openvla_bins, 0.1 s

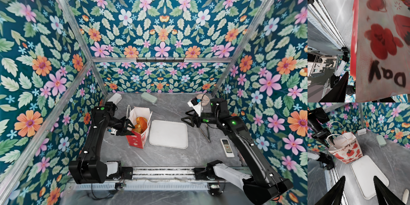R 185 81 666, -76 1 65, 57 -47 67, 62. L -127 171 689, 69 47 55, 0 -77 64, 41. Camera 903, 0 -63 -78

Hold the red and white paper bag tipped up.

125 127 130 138 131 117 169 129 128 129 129 129 128 0
